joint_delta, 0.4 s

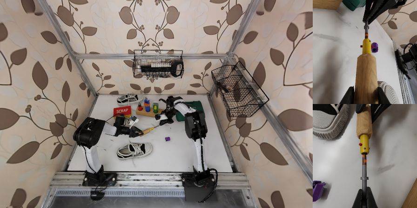R joints 18 129 103 -70 -37 -99, 362 -80 78, -26 56 -79, 91 42 0, 6. L joints -14 114 43 18 68 3, 299 68 55, -1 -96 -29, -68 -21 71, 30. Camera -123 -57 912, 63 1 -77, 1 -100 -1

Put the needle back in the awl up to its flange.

R531488471543495539494 L500500500500500500470
